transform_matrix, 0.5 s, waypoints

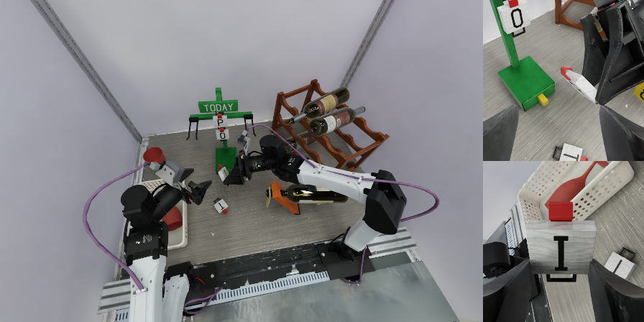R 289 107 226, 15 95 -27, 69 -29 -66, 49. L 269 198 304, 71 -70 -9, -70 -71 1, 72. Camera -27 107 824, 53 -8 -84, -17 -99 -1
right matrix: 0.704 0.694 0.153 0.289 0.084 -0.294 0.952 0.107 0.705 -0.658 -0.265 0.226; gripper: 0.049
left matrix: 0.067 -0.704 0.707 0.269 -0.053 -0.710 -0.703 0.198 0.996 0.009 -0.085 0.304; gripper: 0.072

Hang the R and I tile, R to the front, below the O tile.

right matrix: 0.344 0.939 -0.017 0.269 -0.072 0.045 0.996 0.064 0.936 -0.342 0.083 0.331; gripper: 0.039
left matrix: 0.051 -0.794 0.606 0.262 -0.039 -0.608 -0.793 0.174 0.998 0.017 -0.062 0.326
